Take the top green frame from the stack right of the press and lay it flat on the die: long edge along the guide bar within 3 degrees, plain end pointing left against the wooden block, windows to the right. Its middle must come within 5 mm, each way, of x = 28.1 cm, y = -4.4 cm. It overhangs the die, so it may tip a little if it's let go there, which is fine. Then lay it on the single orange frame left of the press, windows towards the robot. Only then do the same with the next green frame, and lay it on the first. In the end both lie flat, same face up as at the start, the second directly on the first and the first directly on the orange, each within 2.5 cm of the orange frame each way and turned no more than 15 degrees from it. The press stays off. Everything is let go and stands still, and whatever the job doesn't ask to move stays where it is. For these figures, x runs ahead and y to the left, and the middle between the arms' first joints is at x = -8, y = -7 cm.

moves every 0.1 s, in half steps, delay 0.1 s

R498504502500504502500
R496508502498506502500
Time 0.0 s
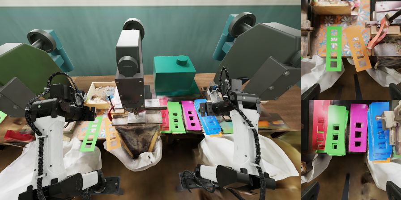C549 R583630346499588548600499504094 L421630338498588547600500504094

R492520504496514504500
R488530507496522506500
R485540511493532510492
R485542513495542512492
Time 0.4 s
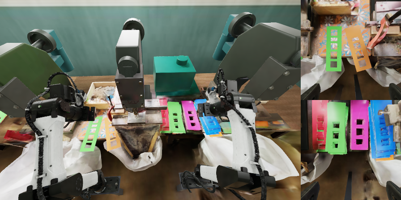C549 R581634346499590544600502499093 L421630338498588547600500504094

R485546517495550512491
R485552519495554514495
R485554521495558514493
R485556521495560514495
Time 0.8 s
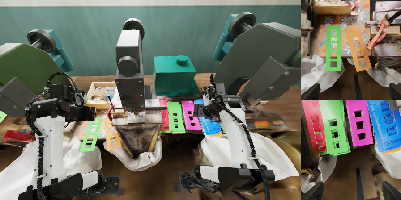C549 R578642347502592539597506479081 L421630338498588547600500504094

R485558523493560514492
R485560523493560514495
R485560521493560514493
R483562519493560514495
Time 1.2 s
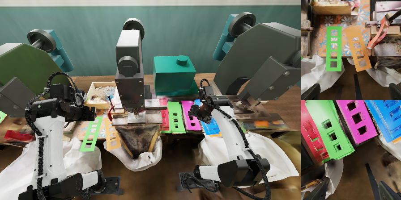C549 R574652350506595532588511454072 L421630338498588547600500504094

R483562519491560514492
R481562519491560514495
R481562517491558514493
R481564513489558511495
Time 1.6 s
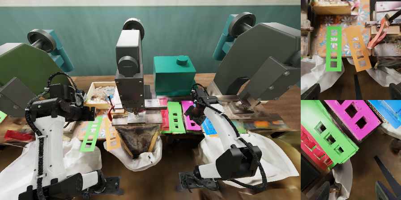C549 R571661352507597525572513432063 L421630338498588547600500504094

R481564513489558511493
R479566513489558513495
R477566511487558513492
R475566509487556513495
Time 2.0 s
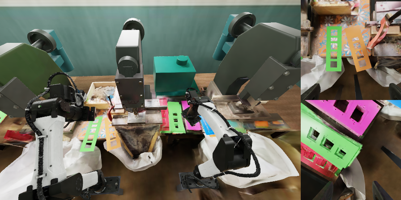C549 R568671355507598518550512414054 L421630338498588547600500504094

R471568508487556515493
R470570504487556517495
R470570502487552517494
R472572500487548515500
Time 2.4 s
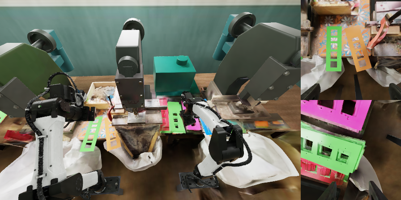C549 R565681357505599512526511404045 L421630338498588547600500504094

R474574499487538513500
R478570497489530511500
R482554493491522510500
R486544493494516506500
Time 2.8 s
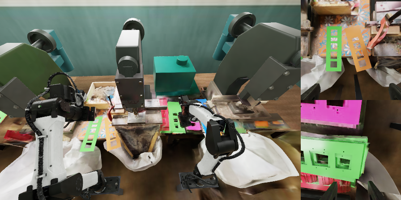C549 R562691359501600508508508401043 L421630338498588547600500504094

R488540491494510504500
R491540489492506504500
R491538485490504503500
R493532484492504504500
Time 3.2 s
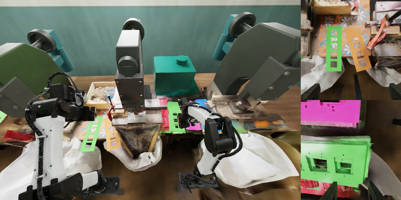C549 R561695360500600509503509400043 L421630338498588547600500504094

R493530484492502502500
R495530482492502502500
R495526484490502501500
R495526482490502501500
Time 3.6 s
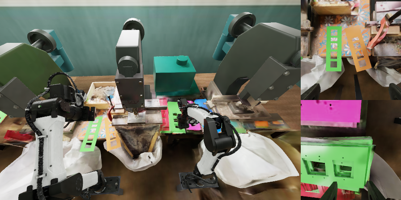C549 R561698360499600509502509400043 L421630338498588547600500504094

R495524482490502501500
R495522480490500501500
R495520480490500501500
R495520478490500501500
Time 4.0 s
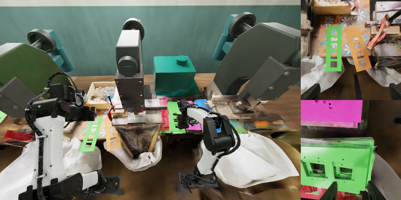C549 R561699360499600510502510400043 L421630338498588547600500504094

R495518478488500501500
R495516478488500501500
R495514478488500501500
R495514478490500501500
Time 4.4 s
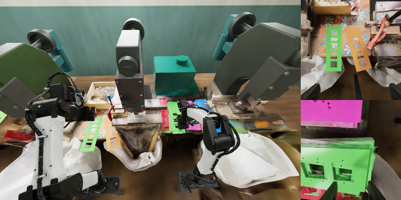C549 R561700360499600510502510400043 L421630338498588547600500504094

R495514478490500501500
R495512480490500501500
R497512478490500499500
R497512480490500499500
R497512480490500499500
R495512480490500499500
R497512480490500501500
R497512480490500499500
R497512480490500499500
R497512480490500499500
R497512480490500499500
R497512478490500499500
R497512480490500499500
R497510480490502499500
R499508482492502502500
R499506484492502502500
R499506484492500500500
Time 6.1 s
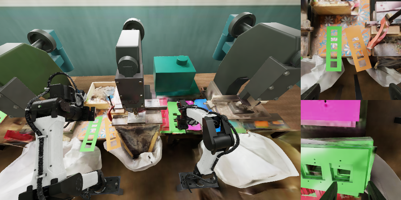C549 R561701360499600509502509400043 L421630338498588547600500504094

R499506484492500500500
R501506484492502500500
R499506484492500500500
R501512486490502499500
R501518486488502499500
R501518488488502499500
R500518492490500499500
R500514496490502499500
R500510498492502500500
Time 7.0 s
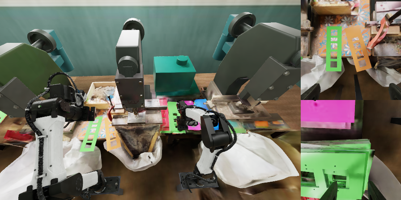C549 R561704358500600504502504400043 L421630338498588547600500504094

R500508498492502500500
R498504498494502500500
R500506498494502500500
R500508496492502500500
